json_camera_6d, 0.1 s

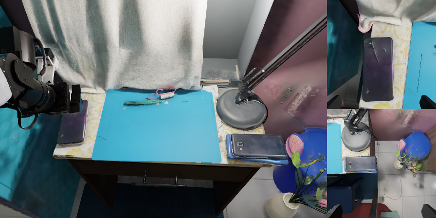R 335 -17 332, 6 14 99, 100 4 -6, 95. L -257 -9 575, -2 16 99, 100 -8 3, 95. Camera 581, -1 -59 -81
{"right": {"position": [0.335, -0.017, 0.332], "rotation": [0.054, -0.988, 0.142, 0.997, 0.045, -0.064], "gripper": 0.095}, "left": {"position": [-0.257, -0.009, 0.575], "rotation": [-0.088, -0.983, 0.160, 0.996, -0.083, 0.035], "gripper": 0.095}}

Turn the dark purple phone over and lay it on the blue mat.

{"right": {"position": [0.335, -0.017, 0.332], "rotation": [0.054, -0.988, 0.142, 0.997, 0.045, -0.064], "gripper": 0.095}, "left": {"position": [-0.263, -0.005, 0.595], "rotation": [-0.106, -0.985, 0.139, 0.994, -0.099, 0.054], "gripper": 0.095}}
